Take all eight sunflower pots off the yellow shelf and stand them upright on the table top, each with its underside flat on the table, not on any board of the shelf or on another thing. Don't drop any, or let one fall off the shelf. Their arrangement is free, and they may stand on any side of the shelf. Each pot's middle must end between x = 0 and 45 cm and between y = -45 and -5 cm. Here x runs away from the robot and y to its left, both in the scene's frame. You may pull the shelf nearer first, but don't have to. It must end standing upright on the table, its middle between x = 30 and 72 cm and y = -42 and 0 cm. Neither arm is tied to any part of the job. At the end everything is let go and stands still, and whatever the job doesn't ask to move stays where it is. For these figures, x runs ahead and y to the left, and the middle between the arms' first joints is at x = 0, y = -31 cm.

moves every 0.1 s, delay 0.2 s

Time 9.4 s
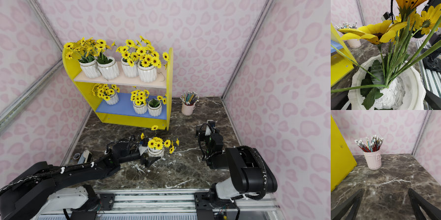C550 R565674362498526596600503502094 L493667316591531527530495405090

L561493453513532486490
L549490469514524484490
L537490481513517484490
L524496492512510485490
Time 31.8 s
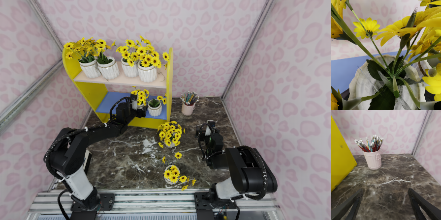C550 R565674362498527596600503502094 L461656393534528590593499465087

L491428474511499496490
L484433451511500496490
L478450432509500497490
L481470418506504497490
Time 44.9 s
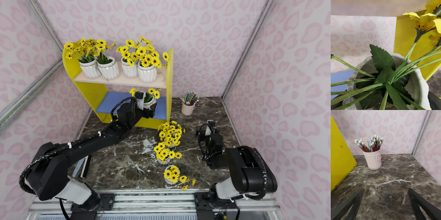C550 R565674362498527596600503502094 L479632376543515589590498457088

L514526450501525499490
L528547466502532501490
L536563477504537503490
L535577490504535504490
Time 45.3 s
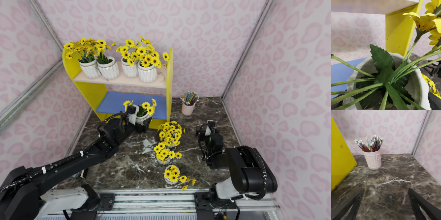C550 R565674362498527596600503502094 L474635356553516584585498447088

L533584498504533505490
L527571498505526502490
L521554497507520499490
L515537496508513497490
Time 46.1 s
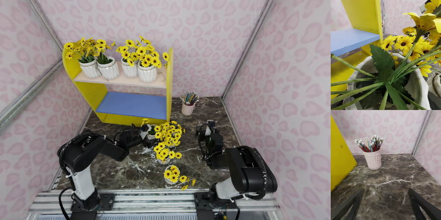C550 R565674362498527596600503502094 L485680352582524552553501415088

L496534488494502502490
L497526488495502502514
L499520490496502502506
L499516492497502501506
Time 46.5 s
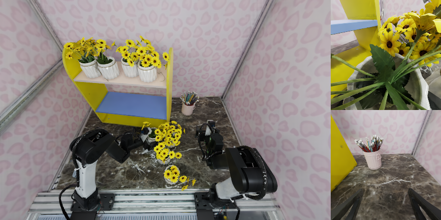C550 R565674362498527596600503502094 L485689351583525550552501414088

L499521491494502502500
L498525490493502503500
L498527490492502504500
L498527491492501504500
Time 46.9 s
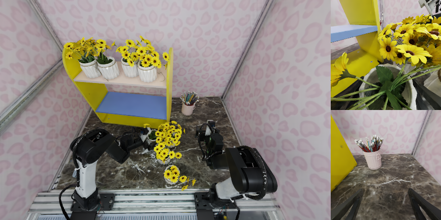C550 R565674362498527596600503502094 L485686351583522551551503414093

L498523492493501503500
L498515494494500502500
L499509496496500501500
L500505497
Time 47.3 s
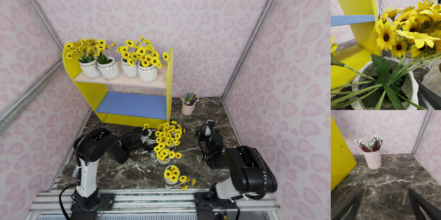C550 R565674362498527596600503502094 L485691350583525549550501414093

L500503498
L500503499
L500502499
hold
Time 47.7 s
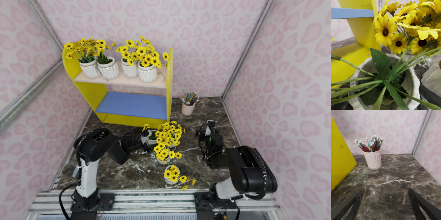C550 R565674362498527596600503502094 L484692349583527548550500414093

hold
hold
hold
L493496498499500500500
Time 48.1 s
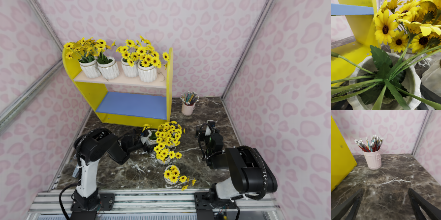C550 R565674362498527596600503502094 L484693349583528548550499414093

L487493496498500501500
L480487490496500502500
L477476488497500502500
L468456488499497503500
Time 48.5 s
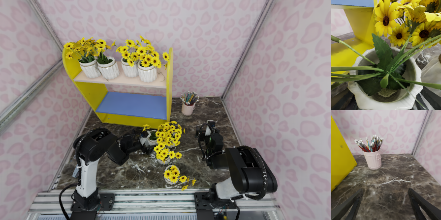C550 R565674362498527596600503502094 L482695347582532547551496414093

L461447488500494505500
L456435495501488506500
L457431502501483506500
L457434508498478505500
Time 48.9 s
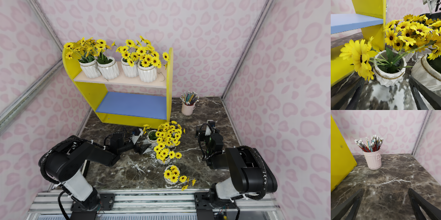C550 R565674362498527596600503502094 L471680344579533551556495417093

L455436514496473505500
L453433519496470504500
L451430519496468503500
L448429519497467502500
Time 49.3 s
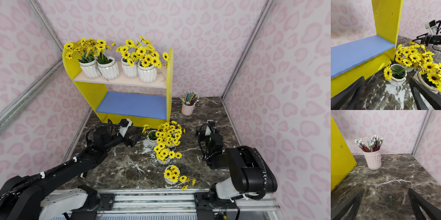C550 R565674362498527596600503502094 L460654346568530567570500429093

L447427517497466502500
L446425516498466502500
L445422514499466502500
L447420515500468501500
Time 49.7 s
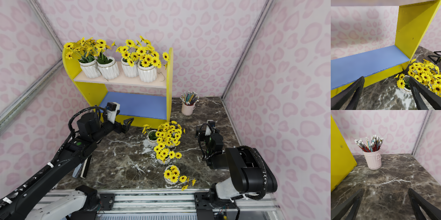C550 R565674362498527596600503502094 L448629353546531584588500452093

L449423517500469500500
L458436521500474500500
L465445524500478499500
L474468522499485500500
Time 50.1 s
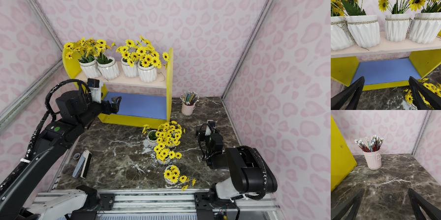C550 R565674362498527596600503502094 L438604360524528593597500475093

L480483519499489501500
L485493507500493501500
L489490500502495501500
L490484496504496500500
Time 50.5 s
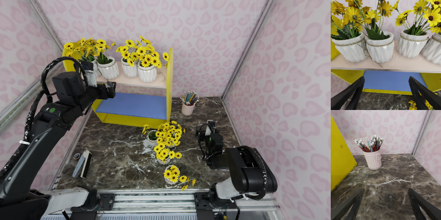C550 R565674362498527596600503502094 L432593369510529595599499490093

L491482496505496500500
L491482496505496500500
L491482496505496500500
L492483496504497500500
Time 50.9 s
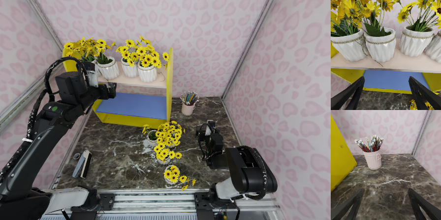C550 R565674362498527596600503502094 L432595370508532595600500491093

L494485496504498500500
L497490496
L499496497
L500497498
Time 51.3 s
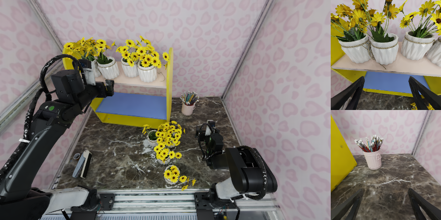C550 R565674362498527596600503502094 L430592370506529596600500494093

L500498499
hold
hold
hold
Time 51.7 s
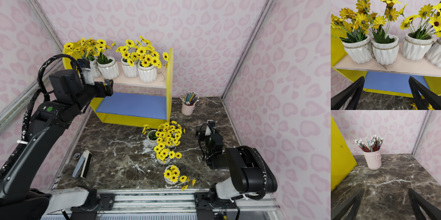C550 R565674362498527596600503502094 L429591370505528596600500495093

L502501508
L502501515500501500500
L501502534
L500505552498501500500
L502510562497502500500
L505513562497503501500
L507512552498503501500
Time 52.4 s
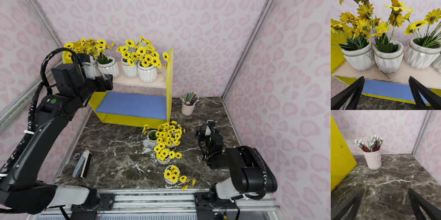C550 R565674362498527596600503502094 L428589379503527596600499497093

L506507544499503501500
L506505533
L503507526
L502509514497502501500
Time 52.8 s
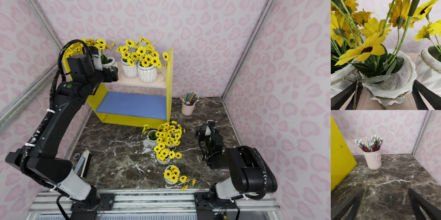C550 R565674362498527596600503502094 L429591394503528596600499497093

L501508506497502501500
L501510503497501501500
L502510504497501501500
L502510504497501501500
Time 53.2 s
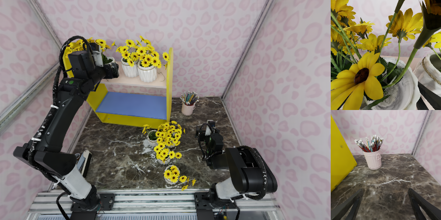C550 R565674362498527596600503502094 L429588398504526597600499496093

L502510504497501501500
L502510504497501501500
L502510504497501501500
L502510504497501501500
L501509504
L501508504
L501506503
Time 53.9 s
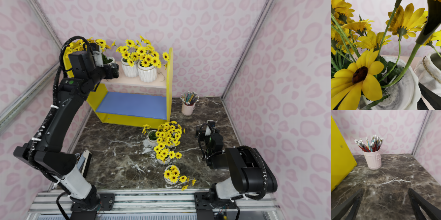C550 R565674362498527596600503502094 L429589398504527596600499496093

L501503502
hold
hold
L500498499
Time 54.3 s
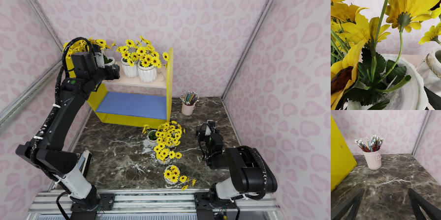C550 R565674362498527596600503502094 L429591399505529596600500495093

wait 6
L500499500501500500460
L500498500501500500460
L500499500501500500460
L500499500501500500460
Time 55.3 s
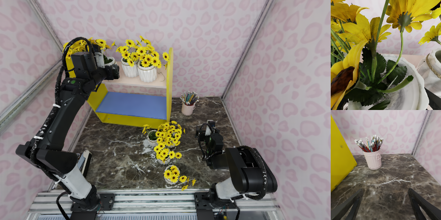C550 R565674362498527596600503502094 L429591399504529596600500495090

L500499500501500500460
hold
hold
hold
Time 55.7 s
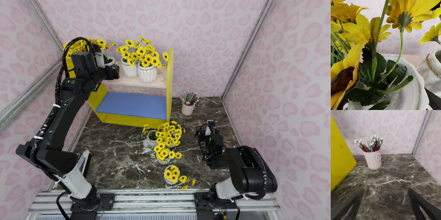C550 R565674362498527596600503502094 L429591399504528596600500495090

hold
hold
L500499498
L500499498
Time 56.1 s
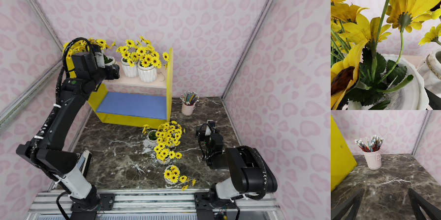C550 R565674362498527596600503502094 L429591400505528596600500495090

L500499498
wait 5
L498474488504500499490
L497448478509500499490
L496438466510500499490
L496431458512499498490
L497441439511500498490
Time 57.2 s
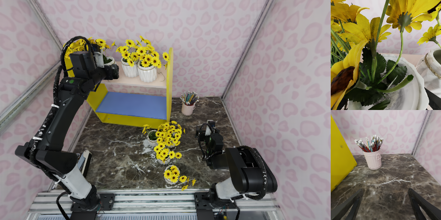C550 R565674362498527596600503502094 L429589397504529596600500495090

L499452424510500498490
L505463417509504497490
L512468419509508497490
L524486431509516497490
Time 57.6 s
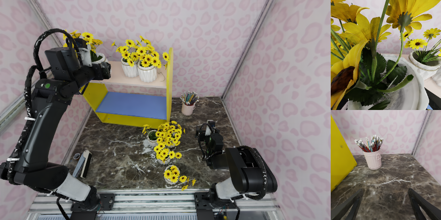C550 R565674362498527596600503502094 L427578379505526596600500494090

L534506441508523497490
L546530454507531499490
L554535463509537499490
L557535471511540499490
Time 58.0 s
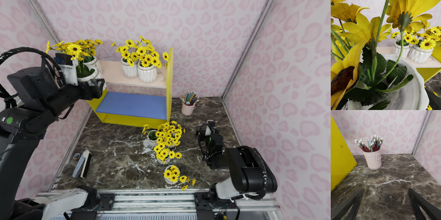C550 R565674362498527596600503502094 L431580353519525595598498480090

L559532474513541499490
L558529473515541498490
L556528470516541498490
L554527466517541497490
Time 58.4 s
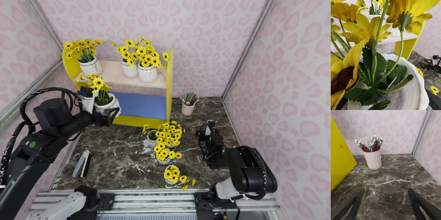C550 R565674362498527596600503502094 L444605342550531581585496448090

L553527463517540496490
L551528460517539496490
L549529458517538496490
L546528457517536495490
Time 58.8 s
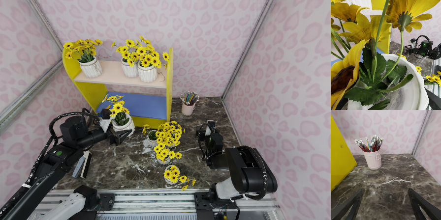C550 R565674362498527596600503502094 L458627331576530557561495421090

L544529456517535494490
L544530455516534493490
L543532455516534492490
L542535456515532492490
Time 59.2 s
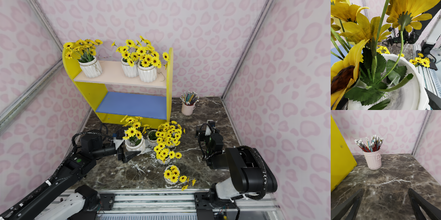C550 R565674362498527596600503502094 L468645318590529533535497406090

L540536458514531491490
L535535464513527491490
L531535470512523490490
L521526482512516490490
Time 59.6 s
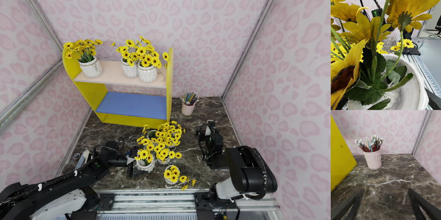C550 R565674362498527596600503502094 L479666302595530503504496400090

L514519492512511489490
L510507499512507488490
L509503500511506489490
L506503497508505491490
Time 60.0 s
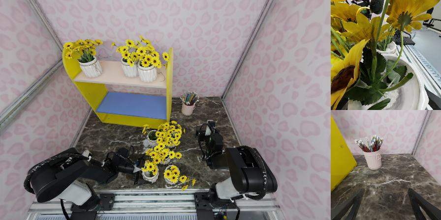C550 R565674362498527596600503502094 L484687294594532487488494401090

L504505495505505493490
L502504492502505495490
L500502491501505496490
L500499492500504497514
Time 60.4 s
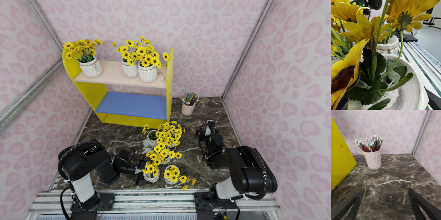C550 R565674362498527596600503502094 L485692294595530487488498401090

L501499492500504498505
L501499493499504498500
L501500493499504499500
L501501493498504499500
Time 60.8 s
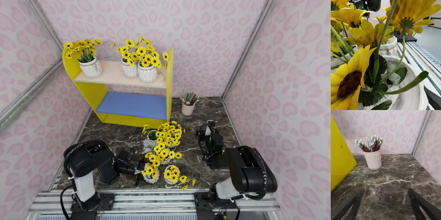C550 R565674362498527596600503502094 L485692294595528487487500401093

L500502493498503500500
L500502495498503500500
L500503496
L500503496
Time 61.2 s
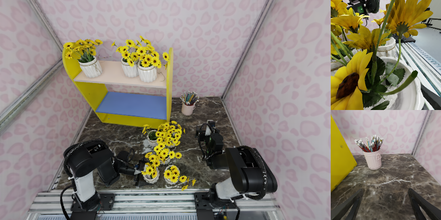C550 R565674362498527596600503502094 L485691293595527486485500401093

L500503498
L500502498
hold
hold
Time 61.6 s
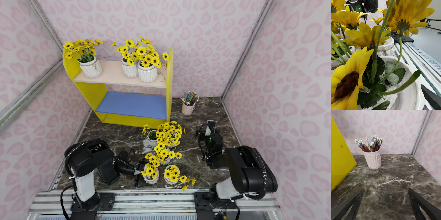C550 R565674362498527596600503502094 L485692293595527484484499401093

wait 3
L493500500498500501500
L485499499496501501500
L478495498495501502500
L473491498495501501500
L470487498496500501500
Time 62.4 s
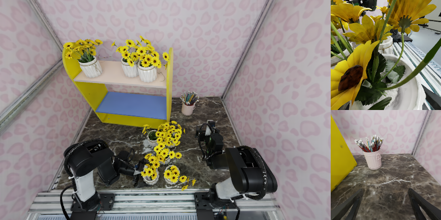C550 R565674362498527596600503502094 L483692292594528482482496402093

L468488498495500501500
L466487499495498502500
L466485499495497502500
L467480504496494502500
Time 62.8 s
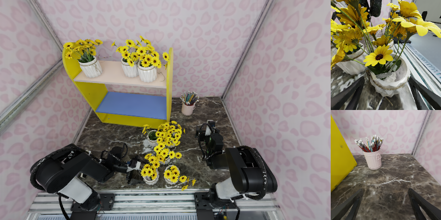C550 R565674362498527596600503502094 L474686295595527485485496401093

L468475509497491502500
L465466517497485502500
L463458524496480501500
L459449531497474501500
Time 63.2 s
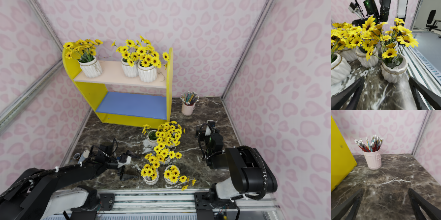C550 R565674362498527596600503502094 L464678301596527496496499400093

L456445535496471501500
L454443539495468501500
L452444543493466500500
L450446545492464500500
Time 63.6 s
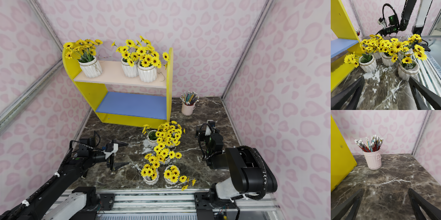C550 R565674362498527596600503502094 L453662312594527520519505402093

L448445547492462500500
L446442548493461500500
L443440549495459499500
L441441549495458498500
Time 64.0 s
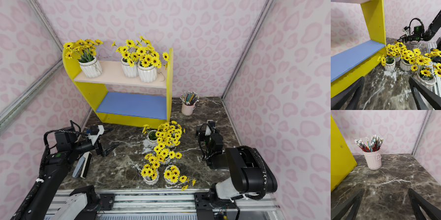C550 R565674362498527596600503502094 L439643327583527549550504414093

L438443549495457498500
L436440549497456498500
L434438547498455499500
L436437545499457498500
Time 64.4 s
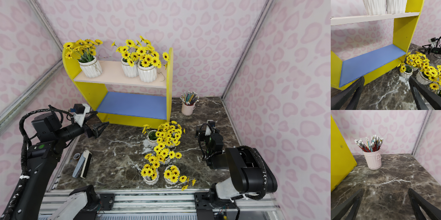C550 R565674362498527596600503502094 L424621344558529577580502439093

L440437544500459498500
L451444544500466497500
L461453543501472497500
L473471534500480497500
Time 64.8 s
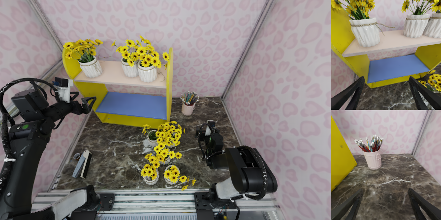C550 R565674362498527596600503502094 L409600360527528592596502471093

L481486525500486498500
L486493511500490498500
L489491503502492499500
L490487498503493500500
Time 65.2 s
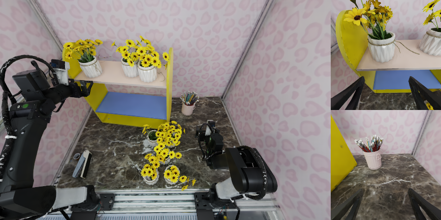C550 R565674362498527596600503502094 L404594373515530594599499484093

L491485497504493500500
L491485497504494500500
L492485497504494500500
L493486497504495501500
